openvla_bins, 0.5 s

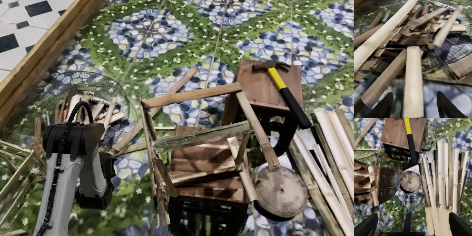R 405 -50 519, -1 17 99, 100 -2 2, 94. L -298 165 973, -41 -26 87, 89 -33 32, 59. Camera 961, 0 -59 -80

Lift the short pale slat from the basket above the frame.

128 128 128 128 128 128 255 128 128 128 129 128 130 128
